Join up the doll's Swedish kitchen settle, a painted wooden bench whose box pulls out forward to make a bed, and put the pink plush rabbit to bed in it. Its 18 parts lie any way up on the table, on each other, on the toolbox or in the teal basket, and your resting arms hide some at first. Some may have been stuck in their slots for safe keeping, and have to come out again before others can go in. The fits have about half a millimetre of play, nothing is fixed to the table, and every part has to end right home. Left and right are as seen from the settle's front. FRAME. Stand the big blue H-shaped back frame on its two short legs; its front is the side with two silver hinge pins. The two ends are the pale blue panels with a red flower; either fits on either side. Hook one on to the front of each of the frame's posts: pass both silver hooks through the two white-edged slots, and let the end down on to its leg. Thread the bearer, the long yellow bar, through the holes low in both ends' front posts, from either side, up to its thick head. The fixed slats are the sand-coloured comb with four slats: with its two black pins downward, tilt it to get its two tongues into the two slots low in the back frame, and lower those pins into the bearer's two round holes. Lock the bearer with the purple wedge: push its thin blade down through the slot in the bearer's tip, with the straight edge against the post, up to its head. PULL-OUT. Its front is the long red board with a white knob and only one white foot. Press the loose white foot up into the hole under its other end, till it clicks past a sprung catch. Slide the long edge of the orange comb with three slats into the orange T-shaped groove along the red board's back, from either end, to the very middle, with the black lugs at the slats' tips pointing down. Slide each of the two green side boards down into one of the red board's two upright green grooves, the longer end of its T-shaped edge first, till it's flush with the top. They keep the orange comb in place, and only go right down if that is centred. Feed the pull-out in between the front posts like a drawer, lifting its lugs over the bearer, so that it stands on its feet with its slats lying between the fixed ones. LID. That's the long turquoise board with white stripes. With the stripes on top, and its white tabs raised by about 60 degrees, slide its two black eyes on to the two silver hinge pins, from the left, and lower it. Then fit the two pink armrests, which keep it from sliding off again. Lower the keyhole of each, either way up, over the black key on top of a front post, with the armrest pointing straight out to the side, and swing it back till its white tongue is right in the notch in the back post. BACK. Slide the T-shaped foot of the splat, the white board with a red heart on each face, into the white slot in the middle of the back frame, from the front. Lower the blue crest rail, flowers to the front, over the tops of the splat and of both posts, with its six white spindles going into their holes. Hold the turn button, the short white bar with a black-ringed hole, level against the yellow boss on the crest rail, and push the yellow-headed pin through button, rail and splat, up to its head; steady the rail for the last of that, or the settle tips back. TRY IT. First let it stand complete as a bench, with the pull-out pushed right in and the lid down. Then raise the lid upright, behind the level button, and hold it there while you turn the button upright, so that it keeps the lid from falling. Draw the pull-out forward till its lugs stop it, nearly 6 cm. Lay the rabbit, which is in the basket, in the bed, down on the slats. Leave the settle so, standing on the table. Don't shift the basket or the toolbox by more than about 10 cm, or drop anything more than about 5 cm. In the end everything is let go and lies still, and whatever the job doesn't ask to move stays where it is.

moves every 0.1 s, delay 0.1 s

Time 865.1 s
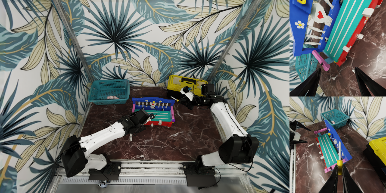C550 R565657374431559542552500585012 L493685352512580559539550423082

L479534472472511513500
L479537471471511512500
L480538470471511510500
L481538471471510509500
L483537472473509507500
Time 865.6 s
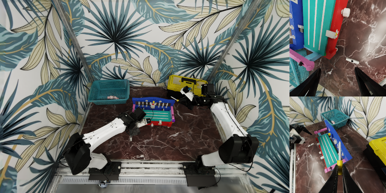C550 R565657374431559542552500585012 L485695345505594534524532408082

L485533474476508506500
L487530475479506504500
L488528476481505504500
L488527477483503504500
L489524479484503503500
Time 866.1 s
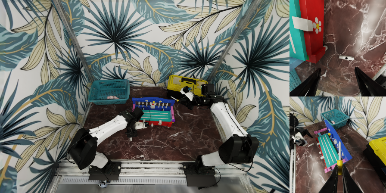C550 R565657374431559542552500585012 L481703341503599516515515402082

L489522480485502503500
L490520482486501503500
L490520481486501503500
L490519481487501503500
L490518482487501503500
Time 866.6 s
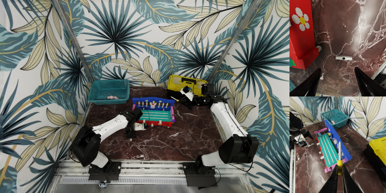C550 R565657374431559542552500585012 L480707339502600508512508401082

L492515483489500503500
L493513485490500503500
L494511485491499502500
L494511485491499502500
L494511485491499502500
L493511486491499502500
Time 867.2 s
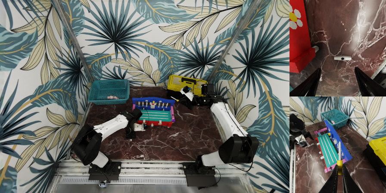C550 R565657374431559542552500585012 L479709338502600505511505401082

L494509488492499502500
L495505491494500502500
L497502494497500501500
L498500496
L499500498
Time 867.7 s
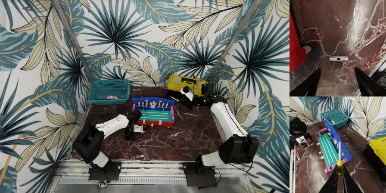C550 R565657374431559542552500585012 L478711336500600499512499401082

hold
hold
hold
L501508500
L501516500501501501500
L502521500
